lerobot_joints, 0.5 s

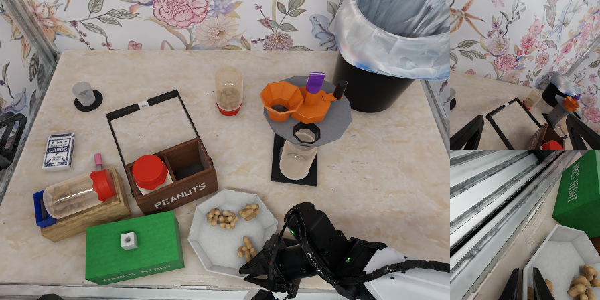R joints 47 79 20 10 -37 -77, 115 -30 37, -9 79 -61, 69 49 53, 18. L joints 43 80 32 61 74 -46, 323 392 261, 86 -51 7, -46 -70 55, 92. Camera 3 -1 710, 51 3 -86, 3 -100 -2
{"right_j1.pos": 47.2, "right_j2.pos": 79.0, "right_j3.pos": 19.7, "right_j4.pos": 9.5, "right_j5.pos": -36.9, "right_j6.pos": -77.0, "right_grip.pos": 19, "left_j1.pos": 43.2, "left_j2.pos": 80.4, "left_j3.pos": 31.6, "left_j4.pos": 60.9, "left_j5.pos": 74.0, "left_j6.pos": -45.6, "left_grip.pos": 97}

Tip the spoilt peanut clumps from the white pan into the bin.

{"right_j1.pos": 47.3, "right_j2.pos": 79.6, "right_j3.pos": 19.5, "right_j4.pos": 10.0, "right_j5.pos": -34.8, "right_j6.pos": -75.8, "right_grip.pos": 0, "left_j1.pos": 43.2, "left_j2.pos": 80.4, "left_j3.pos": 31.6, "left_j4.pos": 60.9, "left_j5.pos": 74.0, "left_j6.pos": -45.6, "left_grip.pos": 96}
